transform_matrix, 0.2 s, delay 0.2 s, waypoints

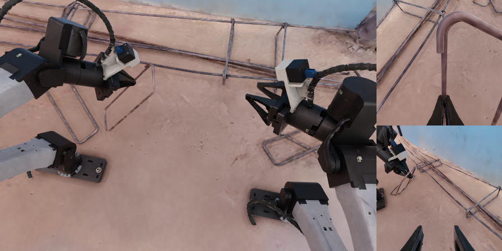R 194 -151 258, 49 83 -27, 85 -52 -8, 40. L 219 159 171, 40 -61 -69, -88 -47 -9, 5. Camera -100 -58 713, 38 7 -92, 19 -98 0
right matrix: 0.206 0.848 0.488 0.194 0.191 -0.524 0.830 -0.151 0.960 -0.078 -0.270 0.258; gripper: 0.040
left matrix: 0.271 -0.876 0.398 0.219 -0.635 -0.474 -0.610 0.159 0.723 -0.088 -0.685 0.171; gripper: 0.005

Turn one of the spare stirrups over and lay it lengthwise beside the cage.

right matrix: -0.207 0.978 0.035 0.167 0.023 -0.031 0.999 -0.077 0.978 0.207 -0.016 0.272
left matrix: -0.109 -0.974 0.200 0.227 -0.228 -0.172 -0.958 0.037 0.967 -0.150 -0.204 0.265; gripper: 0.000
